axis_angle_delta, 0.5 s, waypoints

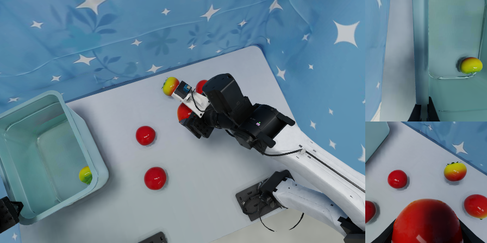R 309 -89 172, 52 39 -76, 55 -83 -5, 68. L 267 422 166, 26 -6 -96, 8 -99 8, 8. Camera 149 4 754, 24 -11 -96, -42 -91 0

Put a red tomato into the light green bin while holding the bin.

right position: 2.5 18.9 6.9; rotation: 0.25 -0.31 0.91 12.8; gripper: 2.7
left position: 0.0 0.0 0.0; gripper: 0.0
